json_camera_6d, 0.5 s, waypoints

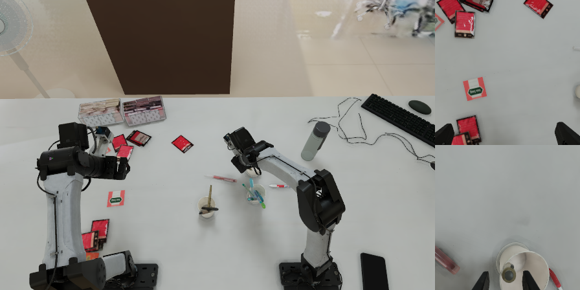R 105 58 1027, -2 11 99, 76 -64 8, 32. L -329 73 796, 10 14 98, 99 5 -11, 95. Camera 976, 0 -57 -82
{"right": {"position": [0.105, 0.058, 1.027], "rotation": [-0.645, -0.761, 0.070, 0.764, -0.640, 0.084], "gripper": 0.032}, "left": {"position": [-0.329, 0.073, 0.796], "rotation": [0.062, -0.988, 0.138, 0.993, 0.047, -0.107], "gripper": 0.095}}

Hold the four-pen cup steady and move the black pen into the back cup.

{"right": {"position": [0.092, 0.059, 0.978], "rotation": [-0.608, -0.791, 0.068, 0.792, -0.597, 0.128], "gripper": 0.032}, "left": {"position": [-0.276, 0.097, 0.829], "rotation": [0.296, -0.950, -0.101, 0.859, 0.311, -0.407], "gripper": 0.095}}
